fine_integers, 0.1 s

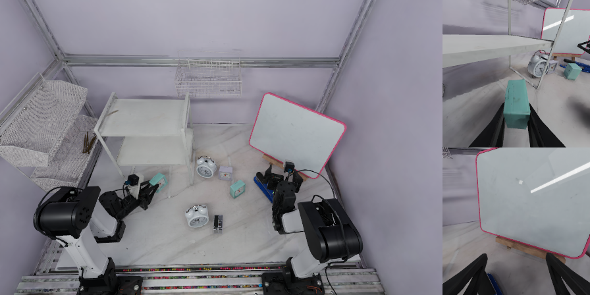R 378 -318 130, 96 -26 -14, -27 -96 -3, 91. L 341 205 90, 78 -60 -16, -60 -80 5, 32. Camera -124 -47 879, 64 -3 -77, -2 -100 1
37820,-31805,13021,22320,-3335,19547,9057,34133,20483,8981,20013,-6242,16796,3159

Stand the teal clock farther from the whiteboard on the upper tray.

37822,-31808,13032,22315,-3339,19551,9060,29751,20510,11827,19573,-7010,16356,0
